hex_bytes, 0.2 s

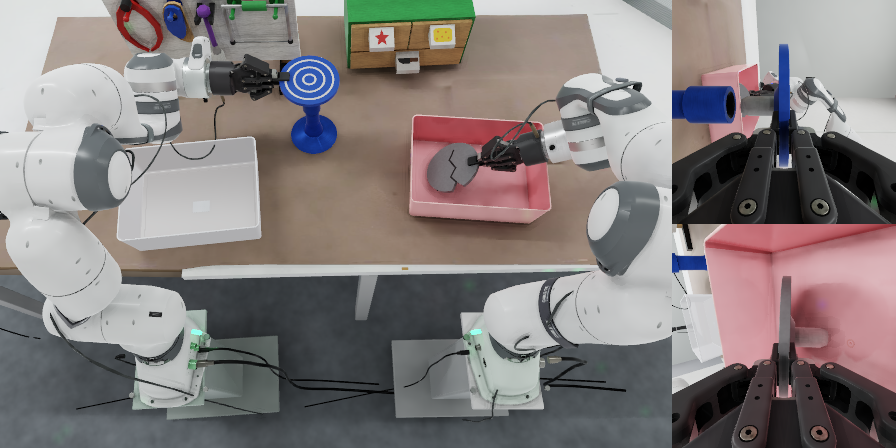R 322 1025 581, -82 57 7, 57 82 -8, 10. L -125 887 719, 100 1 -1, 1 -100 0, 10. Camera 1110, -1 92 38, 100 1 0

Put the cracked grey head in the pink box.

7FD806807800800800FFA800800800800800800FFF
